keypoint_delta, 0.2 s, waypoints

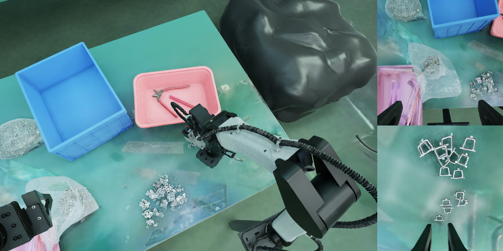R 74 730 189, 1 100 -5, 61 3 79, 20. L -312 435 11, -17 88 44, 92 -2 39, 94. Camera 749, 0 92 38, 100 0 0

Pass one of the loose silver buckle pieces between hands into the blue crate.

R500496496501501512496499505 L500500500
